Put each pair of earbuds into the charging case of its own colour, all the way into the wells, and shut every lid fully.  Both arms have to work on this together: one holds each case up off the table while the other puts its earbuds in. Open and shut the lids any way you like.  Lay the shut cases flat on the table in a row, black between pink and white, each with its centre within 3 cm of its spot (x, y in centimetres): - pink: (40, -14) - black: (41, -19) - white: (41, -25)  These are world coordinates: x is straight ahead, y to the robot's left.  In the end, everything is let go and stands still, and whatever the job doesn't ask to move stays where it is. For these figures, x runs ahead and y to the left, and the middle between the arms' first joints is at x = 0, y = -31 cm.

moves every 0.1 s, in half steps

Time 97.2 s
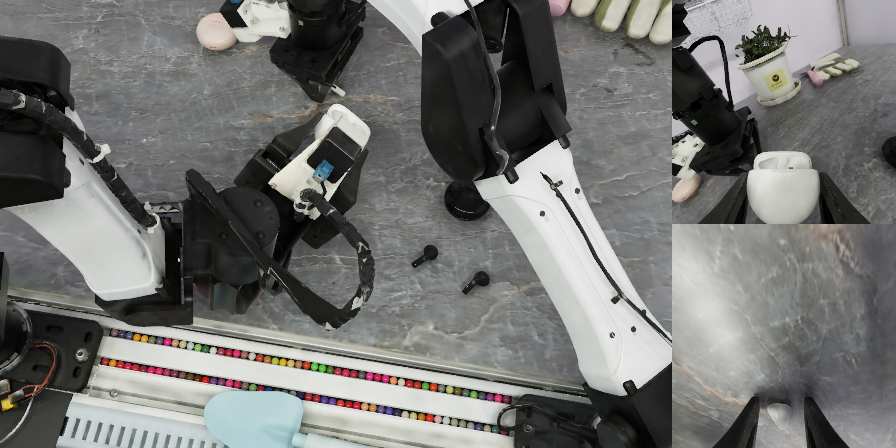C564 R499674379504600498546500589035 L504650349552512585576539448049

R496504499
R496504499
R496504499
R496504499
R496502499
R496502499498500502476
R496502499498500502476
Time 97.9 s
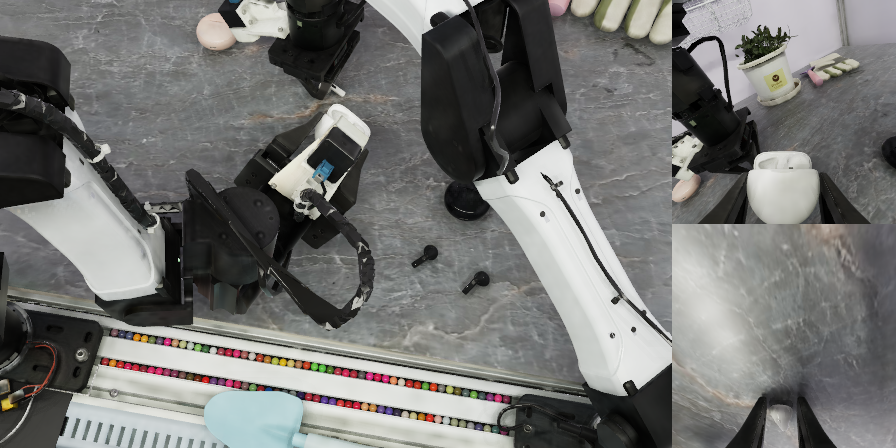C564 R498674379503600499546500589020 L504650349552512585576539448049

R500502498498500500487
R504502501
R504502501
R504502501
R508480499
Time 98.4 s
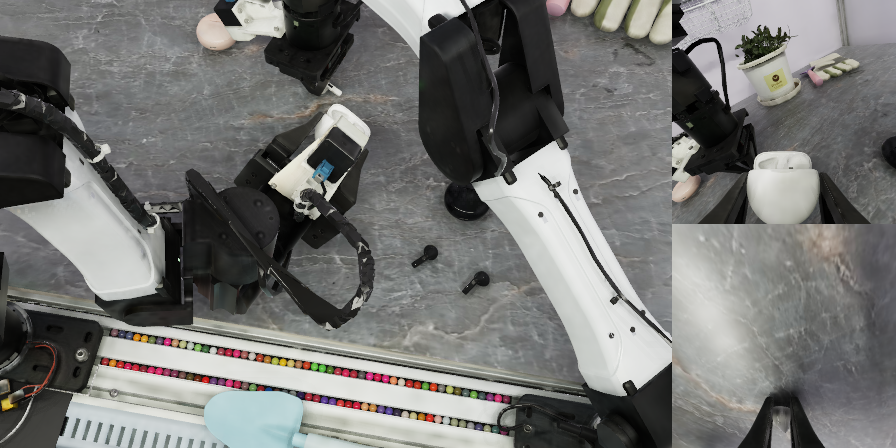C564 R497674380502600499546500589015 L504650349552512585576539448049

R511458494498502500507
R516428487498524511500
R522408478495546519500
R526390475498566531500
R522372486505578540500
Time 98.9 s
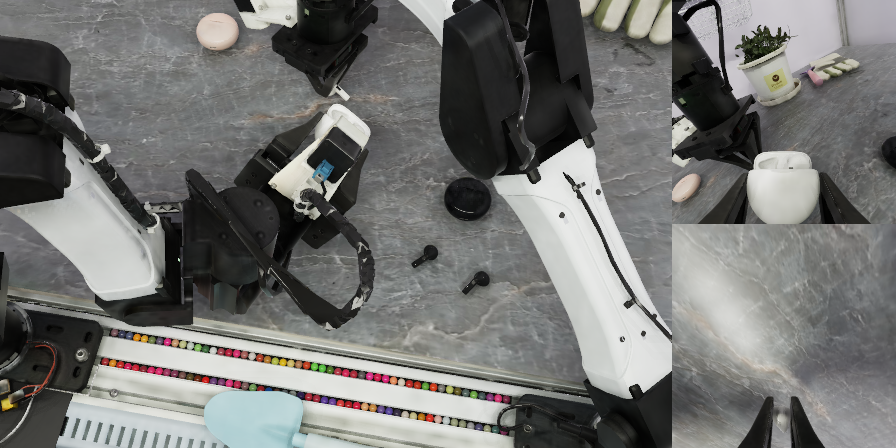C564 R500665374496600493562508578015 L504650349552512585576539448049

R517376491510586545500
R509392494511588547500
R506410491508588545500
R507416493507588548500
R511414494509590547500
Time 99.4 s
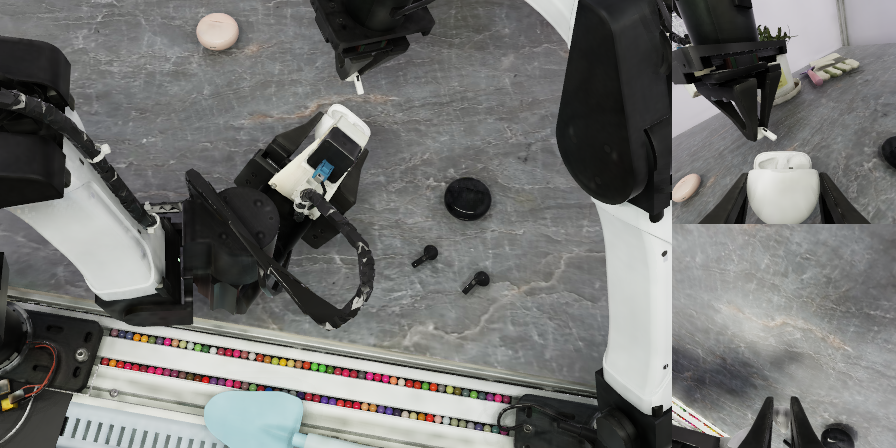C564 R505651368475597501589522541015 L504650349552512585576539448049

R515410493509590547500
R520410488511590547500
R523414483511588547500
R513448481510578543500
R499478484509570539500
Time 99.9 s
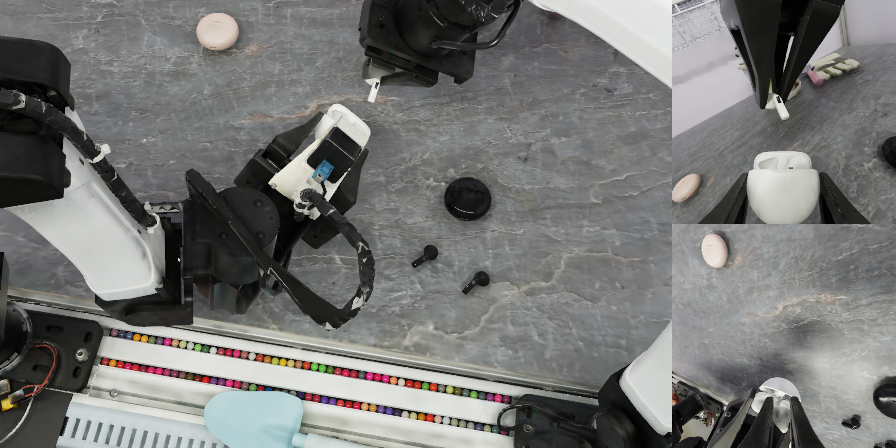C564 R511641359459589519590543492015 L504650349552512585576539448049

R482506499509548529500
R469516510512530518500
R466506523516518511500
R474498525518512509500
R486494523515508505500
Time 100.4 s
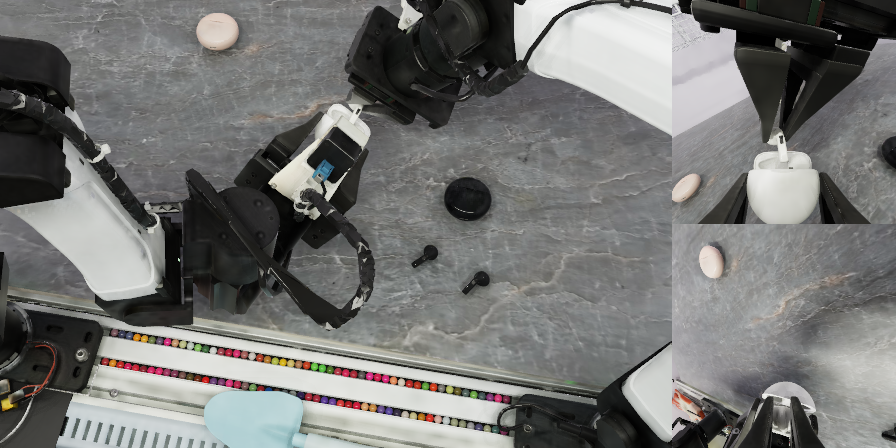C564 R507646356455585527582551474015 L504650349552512585576539448049

R494492522513506504500
R497490519513504502500
R499490514510502500500
R500492512510502500500
R500492512510502500500
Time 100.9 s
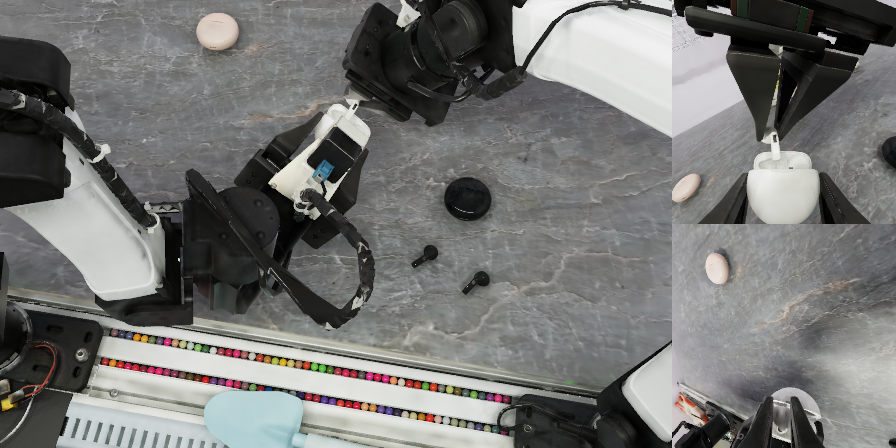C564 R507646357454584529581553474015 L504650349552512585576539448049

R500494510508502500500
R500492508506500501500
R499490504
R500492502
R500492500
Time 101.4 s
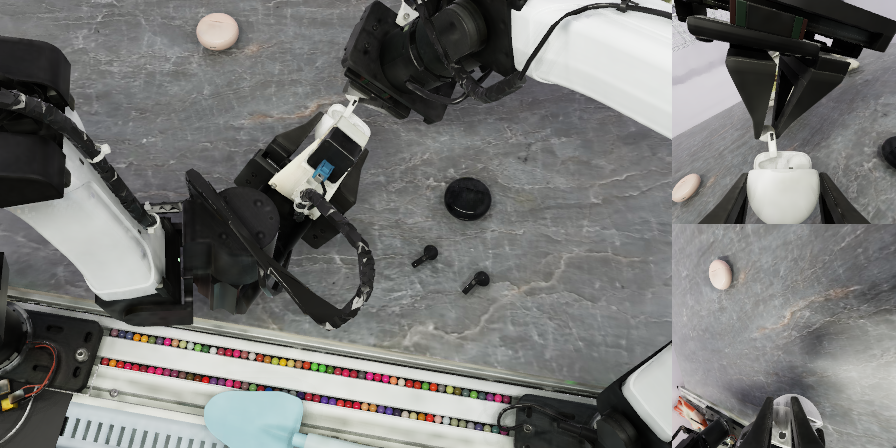C564 R507646359455583531581553475015 L504650349552512585576539448049

R500494500
R500494500
R500494500
R500494500
R500496500
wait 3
R493502495505498503500
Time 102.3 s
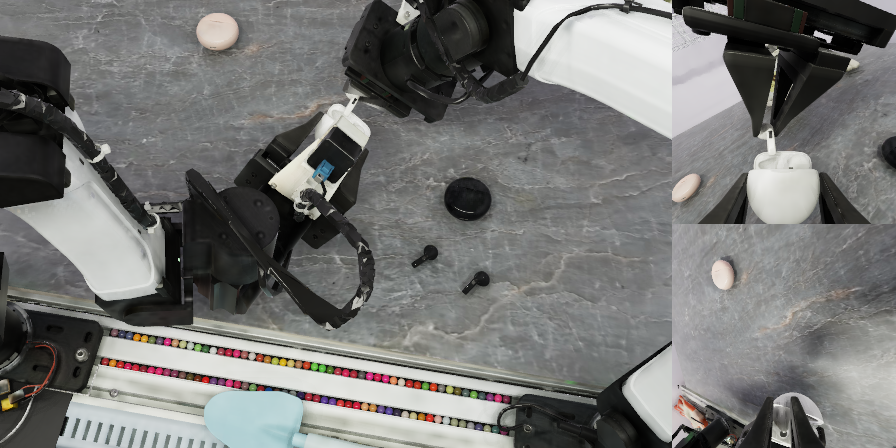C564 R507645359454583532581554476015 L504650349552512585576539448049

R488504492512494508500
R486506488510494508500
R484506491507496507500
R484502499505498505500
R487504498
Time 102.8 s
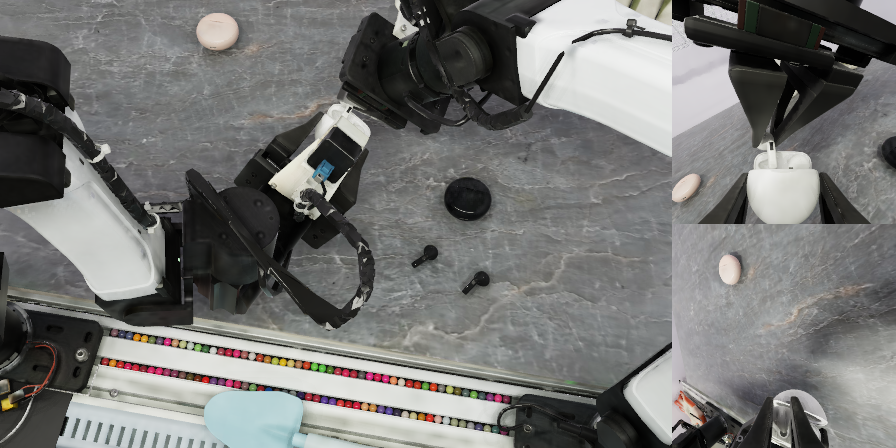C564 R505646357451580534580557480015 L504650349552512585576539448049

R493504497
R495504497
R495504497
R497504496
R498504498
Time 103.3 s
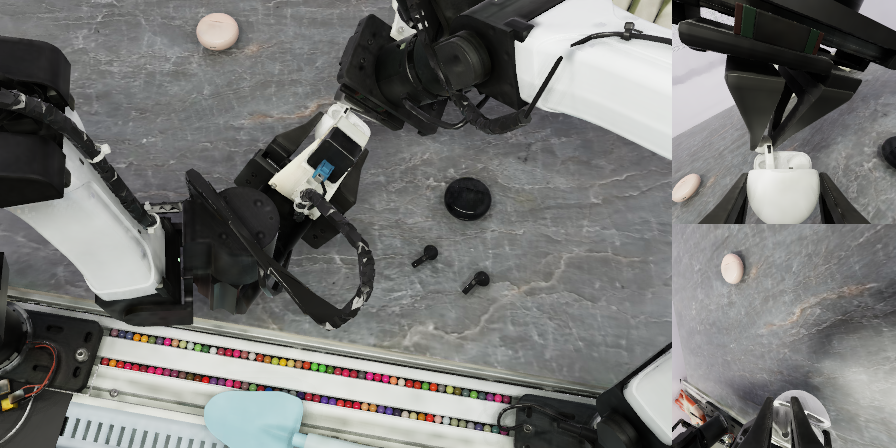C564 R504646357451580535580558481015 L504650349552512585576539448049

hold
hold
hold
hold
hold
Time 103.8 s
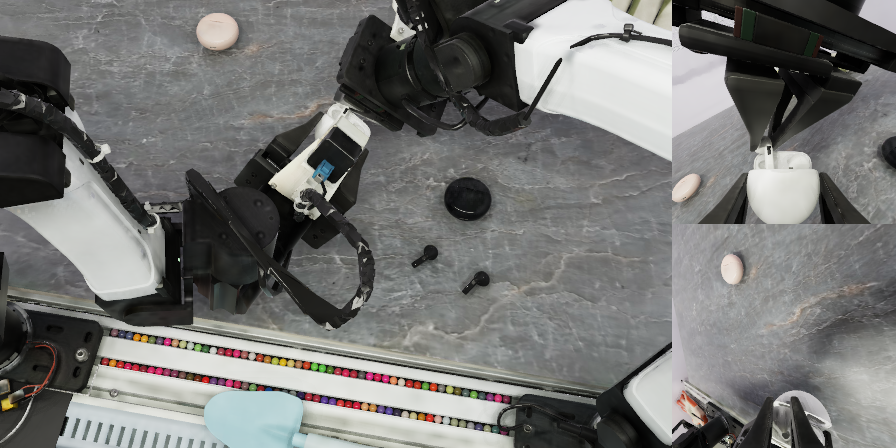C564 R504646357451579535579558480015 L504650349552512585576539448049

R499502496
R497504493500498500500
R500500492
R505496493
R508496490
R508496488
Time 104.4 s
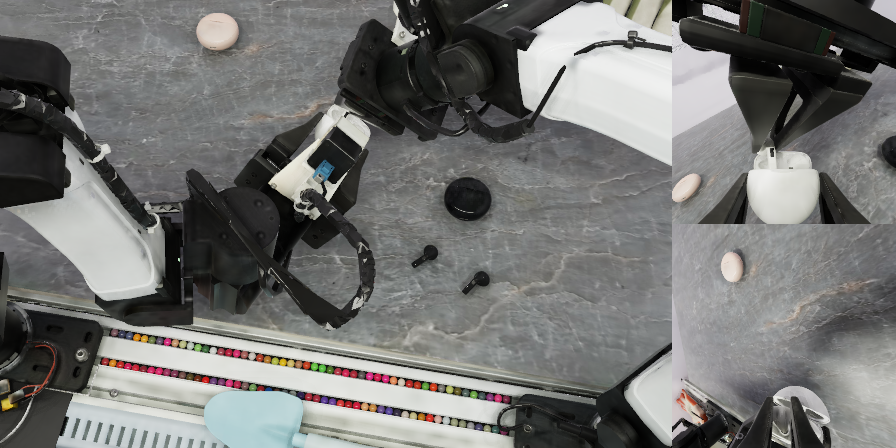C564 R505646356450579535579558481015 L504650349552512585576539448049

R506500491
R503502493
R501502494
R499504492
R497504493
R497504493
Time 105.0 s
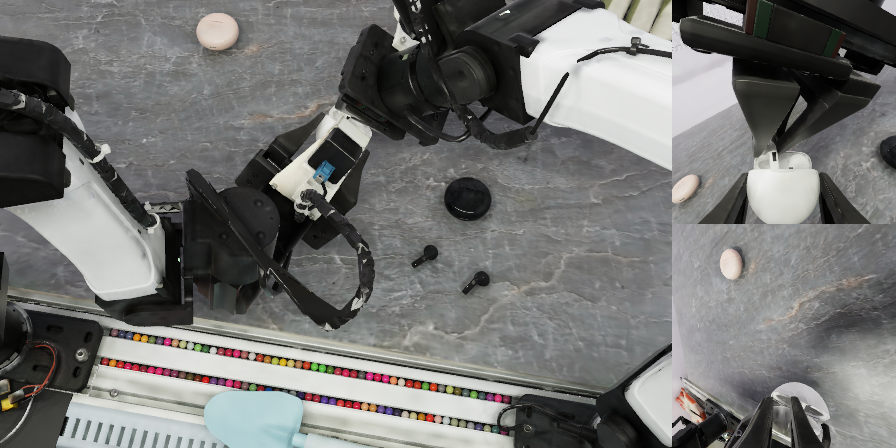C564 R505647354450579535579558481015 L504650349552512584576539448049

R495504493
R495506493
R495504495
R497502496
hold
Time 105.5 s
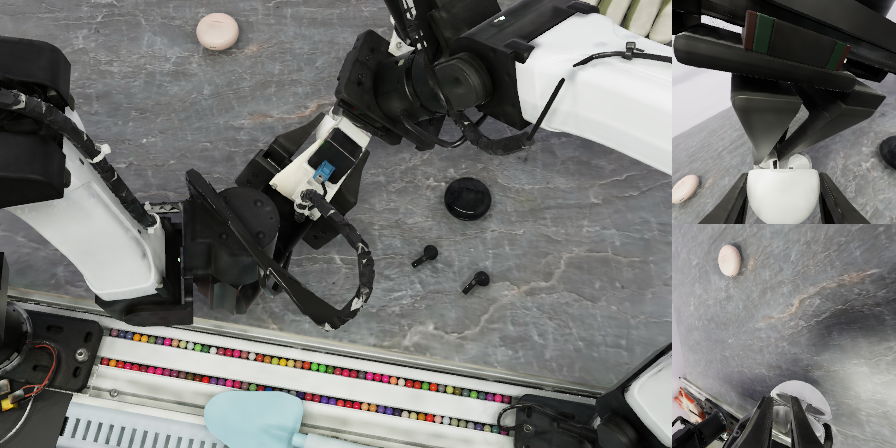C564 R504647354450579535579558481015 L504650349552512584576539448049

hold
R495504497
R493506493
R490508490
R490510488
R494508489498498500514
R498506490496498501506
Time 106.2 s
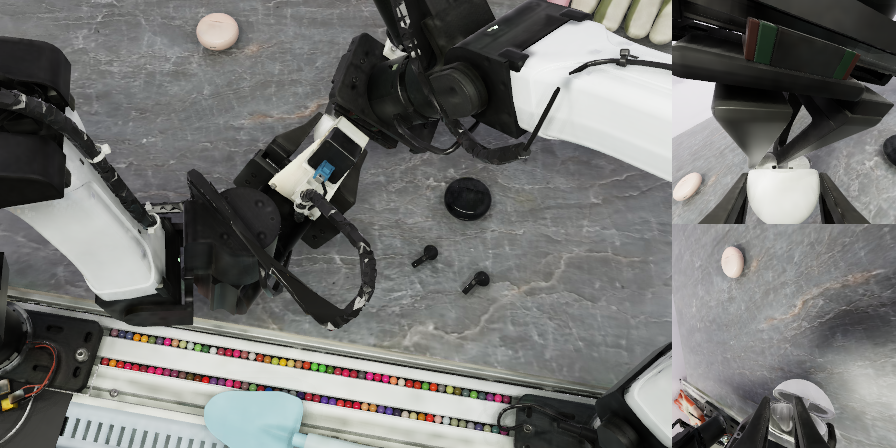C564 R503648354451579537579558481020 L504651349551513585576540449049

R504500487494496499500 L504498499
R512496488494498499500 L504498499
R515488485492496500500
R519482482488494500500
R521476482486490501500
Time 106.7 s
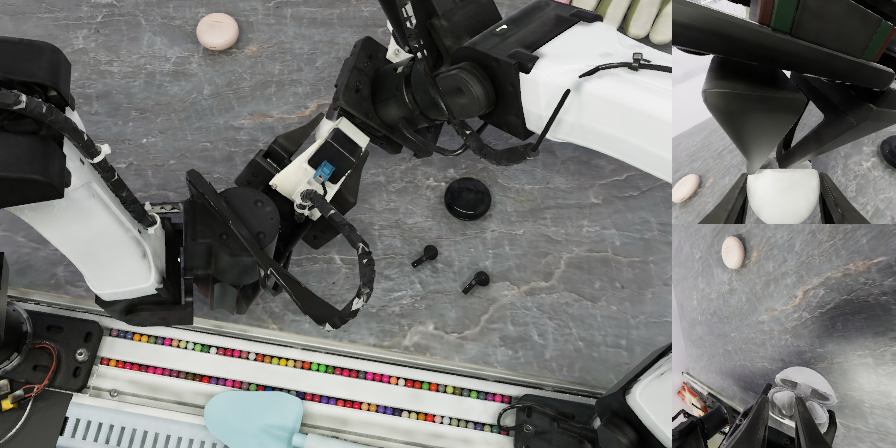C564 R503646351449579533579559481021 L504650349552512584576539448049

R524472485486490501500
R536456499490492500500
R549440509494496499500
R561438523498504498500 L493508518
R570446527498510498500 L488514533
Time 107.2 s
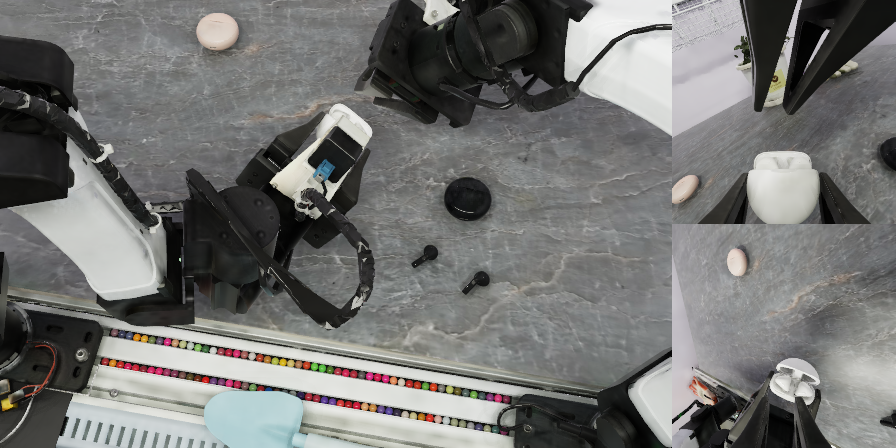C564 R511637354448580531577559478021 L504650350552512585576539448049

R565468522497510496500 L487518572489492498490
R557480520495508497500 L488520598479484496490
R532486508 L494520617464476493490
R517486503 L500526618451472489490
R506490501 L499532614441470489490
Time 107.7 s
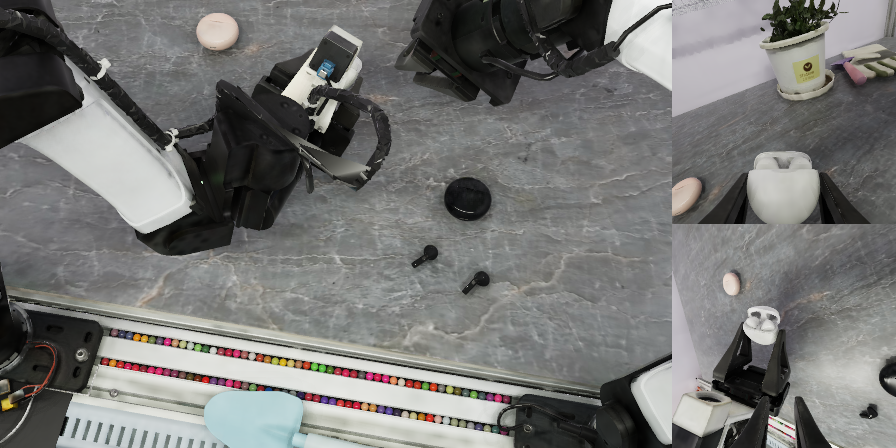C564 R519635357451581532577558472021 L503652373538521590587526457049

R504490501 L492540609435468490490
R503490504 L487552602431466493490
R503490504 L481562595432466495490
R503492504 L478580579437472500490
R504498501 L473598564440476503490
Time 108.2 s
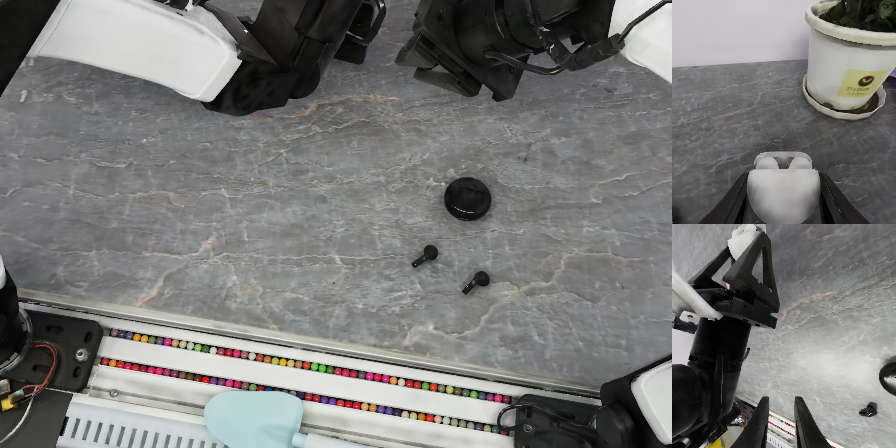C564 R519633357450580532577558474021 L504652397525543587596503471049

L473602529450482507490
L477592506462486505490
L483570485474492505490
L486550480484496503490
L490530478490496502490
